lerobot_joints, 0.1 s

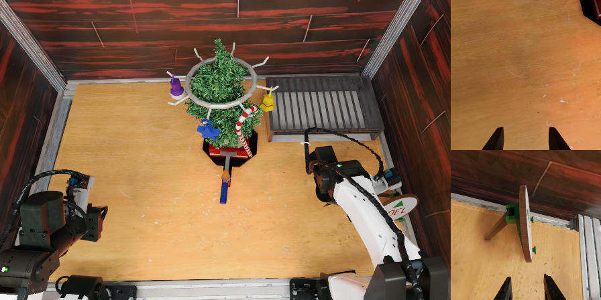R joints 11 78 53 -71 50 84, 207 -411 163, 2 -77 -63, -96 -18 20, 29. L joints -4 37 46 -59 4 3, 196 274 208, 64 -11 -76, -18 -98 0, 36. Camera -20 -46 924, 46 0 -89, -2 -100 -2
{"right_j1.pos": 10.9, "right_j2.pos": 78.3, "right_j3.pos": 53.1, "right_j4.pos": -71.2, "right_j5.pos": 50.4, "right_j6.pos": 83.7, "right_grip.pos": 32, "left_j1.pos": -4.4, "left_j2.pos": 36.6, "left_j3.pos": 46.0, "left_j4.pos": -58.8, "left_j5.pos": 3.6, "left_j6.pos": 3.4, "left_grip.pos": 40}

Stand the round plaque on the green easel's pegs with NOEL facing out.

{"right_j1.pos": 9.7, "right_j2.pos": 68.0, "right_j3.pos": 55.5, "right_j4.pos": -80.4, "right_j5.pos": 39.0, "right_j6.pos": 95.0, "right_grip.pos": 33, "left_j1.pos": -4.4, "left_j2.pos": 36.6, "left_j3.pos": 46.0, "left_j4.pos": -58.8, "left_j5.pos": 3.6, "left_j6.pos": 3.4, "left_grip.pos": 39}
